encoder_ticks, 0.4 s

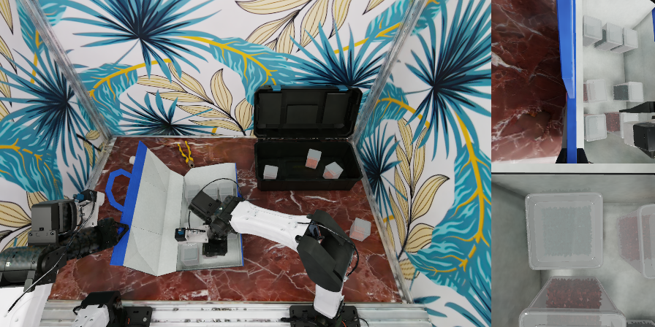R joints 57 103 77 -48 -10 -36, 186 39 91, -2 32 -95, 100 7 0, 50. L joints 3 39 59 -70 22 -18, 177 248 245, 59 -34 -73, 7 -88 47, 5. Camera -111 -66 884, 62 -1 -78, 0 -100 1
2701,3216,2920,1498,1937,1641,50,2087,2491,2715,1249,2302,1840,5

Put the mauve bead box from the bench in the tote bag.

2696,3233,2871,1555,1933,1632,39,2087,2491,2715,1249,2302,1840,0
